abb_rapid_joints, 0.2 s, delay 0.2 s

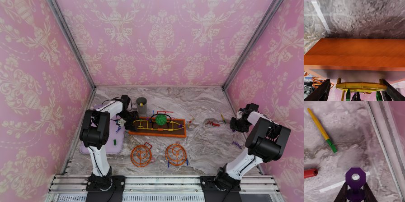R joints -30 102 63 -36 -3 -7, 315 -487 49, 24 -9 -97, -42 -91 -2, 25. L joints -10 112 75 -52 30 -96, 334 159 59, -6 -49 -87, 100 -8 -3, 79. Camera -120 58 882, 63 0 -78, 0 -100 0
T_ROB_R: MoveAbsJ [-30.3,102.2,62.9,-35.9,-3.2,-7.1], vmax, fine, tool0;
T_ROB_R: g_MoveTo 25.2;
T_ROB_L: MoveAbsJ [-10.0,111.7,75.0,-51.7,30.1,-96.3], vmax, fine, tool0;
T_ROB_L: g_MoveTo 79.1;

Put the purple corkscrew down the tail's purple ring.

T_ROB_R: MoveAbsJ [-28.1,102.5,65.4,-37.6,-7.3,-11.6], vmax, fine, tool0;
T_ROB_R: g_MoveTo 0.0;
T_ROB_L: MoveAbsJ [-10.5,108.6,90.9,-64.7,28.8,-91.1], vmax, fine, tool0;
T_ROB_L: g_MoveTo 61.8;
